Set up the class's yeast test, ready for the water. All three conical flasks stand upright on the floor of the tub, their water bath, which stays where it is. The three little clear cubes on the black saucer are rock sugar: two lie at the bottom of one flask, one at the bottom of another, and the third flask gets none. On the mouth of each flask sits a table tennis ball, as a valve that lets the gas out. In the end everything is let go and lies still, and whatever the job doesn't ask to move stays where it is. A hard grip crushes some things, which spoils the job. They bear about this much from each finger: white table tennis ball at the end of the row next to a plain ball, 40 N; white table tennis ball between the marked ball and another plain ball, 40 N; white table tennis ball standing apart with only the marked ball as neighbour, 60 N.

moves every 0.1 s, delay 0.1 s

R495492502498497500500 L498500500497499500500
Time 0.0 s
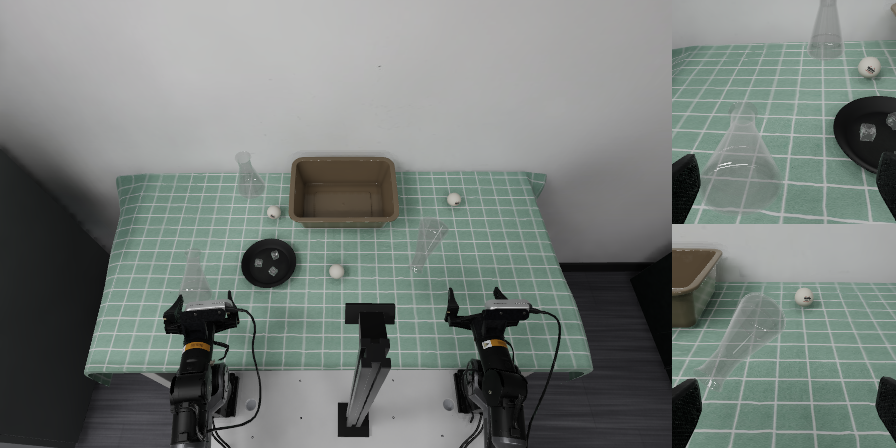C558 R584718340501530595600498500100 L431719336487535593599508511100

R490484504496494501500 L497499500493498500500
R477465513491487501489 L492498503484495499500
R466450520487481501489 L488495506478493498500
R454447532485477499487 L484496512473492496500
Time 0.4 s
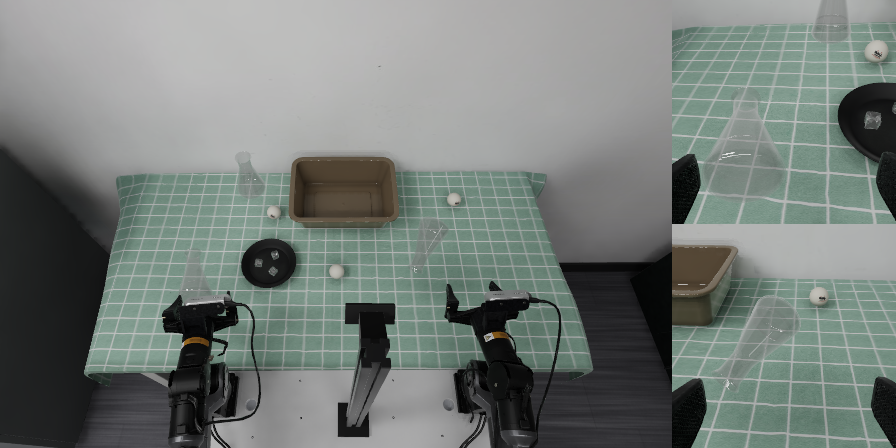C558 R576707344486540590599501515088 L429719337482553583598508515100

R447451540484476499492 L482499517470491494500
R440464545484478497489 L479506522469492491500
R438473546485480496492 L477511525470493489500
R434487544487482494490 L476517526472494487500
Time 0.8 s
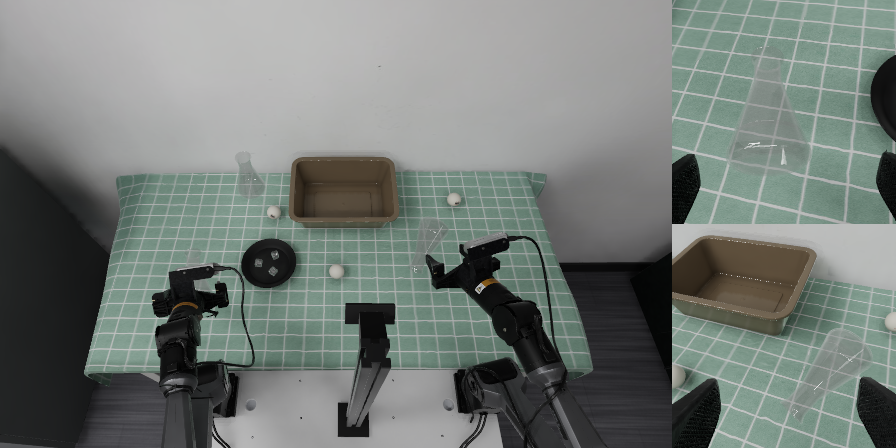C558 R556694359465556575592504540073 L421721343481580557597507522100

R430496541488483493493 L476522525474494486500
R425506535488484494491 L481520519481495488500
R424512532489485493494 L487516513487496491500
R423519525491485493492 L494508507493498495500
